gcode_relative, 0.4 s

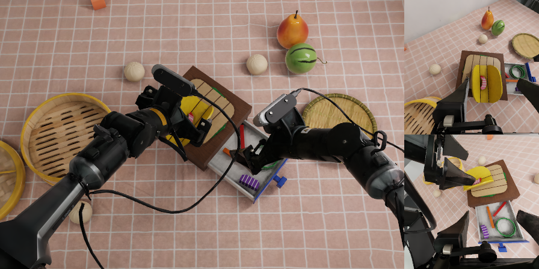R 318 -95 156, 35 61 -72, 64 -71 -29, 99. L 382 36 177, 52 -39 -76, -61 -79 0, 99. Camera 16 7 941, 38 0 -93, -5 -100 -2

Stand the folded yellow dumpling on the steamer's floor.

T1 G91 G1 X-3.7 Y-13.1 Z2.9 A-1.4 B-7.8 C2.5 S99.6
T2 G91 G1 X5.2 Y-1.7 Z-4.2 A1.3 B2.9 C-0.1 S99.6
